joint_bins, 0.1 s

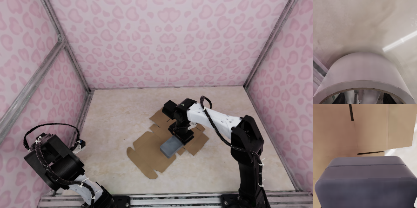R joints 44 115 97 -73 0 95, 276 -39 101, -2 -1 -100, -78 -63 2, 69. L joints 50 96 54 -48 0 80, 173 509 30, -1 -1 -100, -50 -86 1, 45. Camera -131 72 866, 64 1 -76, -1 -100 -2

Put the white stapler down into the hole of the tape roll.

128 128 128 128 128 128 77 128 124 137 113 128 128 123
